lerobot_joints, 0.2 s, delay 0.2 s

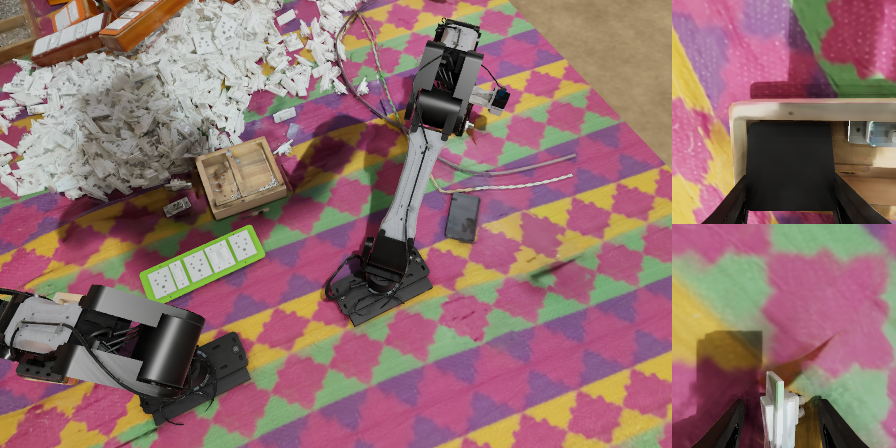R joints -46 137 109 -65 25 95, 260 -571 15, -33 -26 -91, -63 77 1, 54. L joints 52 68 33 -36 -9 -4, 125 401 50, 7 35 -93, 84 -52 -14, 57. Camera -197 4 864, 38 -19 -91, -45 -90 1
{"right_j1.pos": -46.0, "right_j2.pos": 137.1, "right_j3.pos": 109.1, "right_j4.pos": -64.6, "right_j5.pos": 25.0, "right_j6.pos": 95.0, "right_grip.pos": 57, "left_j1.pos": 51.6, "left_j2.pos": 68.3, "left_j3.pos": 33.1, "left_j4.pos": -36.3, "left_j5.pos": -9.4, "left_j6.pos": -4.1, "left_grip.pos": 60}

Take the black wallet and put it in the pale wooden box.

{"right_j1.pos": -46.0, "right_j2.pos": 136.9, "right_j3.pos": 108.7, "right_j4.pos": -64.1, "right_j5.pos": 25.0, "right_j6.pos": 94.8, "right_grip.pos": 16, "left_j1.pos": 51.6, "left_j2.pos": 68.3, "left_j3.pos": 33.0, "left_j4.pos": -36.1, "left_j5.pos": -9.4, "left_j6.pos": -4.1, "left_grip.pos": 74}
